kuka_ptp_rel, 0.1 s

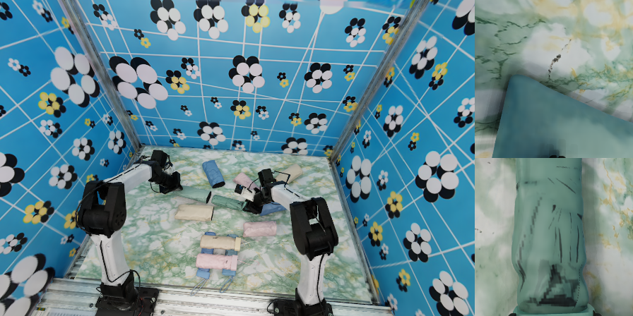R joints 18 116 75 -31 -29 -53, 383 -95 35, 11 55 -83, 97 -24 -2, 45. L joints -1 117 84 -41 23 -25, 440 227 56, 24 -39 -89, 28 -85 45, 0. Camera -75 -69 874, 67 3 -74, 7 -100 2

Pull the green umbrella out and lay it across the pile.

R: PTP_REL {A1 0.22, A2 -1.63, A3 0.74, A4 -1.53, A5 0.57, A6 1.94}
R: GRIP(0.3)
L: PTP_REL {A1 -0.03, A2 -0.12, A3 -0.13, A4 0.08, A5 -0.10, A6 -0.02}
